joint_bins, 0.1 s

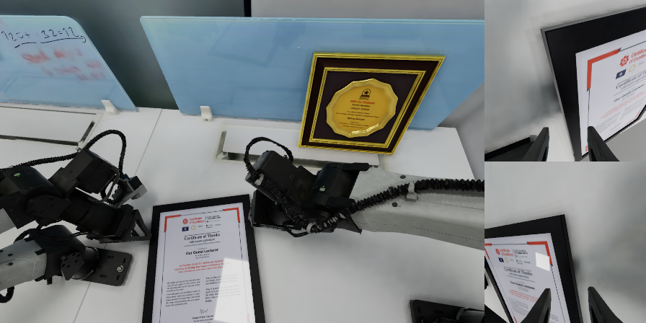R joints 68 108 71 -27 -7 65, 149 12 55, 6 44 -90, 8 -90 -43, 38. L joints -26 49 22 -57 27 -32, 72 281 41, -10 -45 -89, 10 -89 44, 38. Camera 1 -9 568, 48 14 -87, 15 -99 -7

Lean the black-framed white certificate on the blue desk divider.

128 130 126 132 128 128 99 127 129 125 134 128 127 99
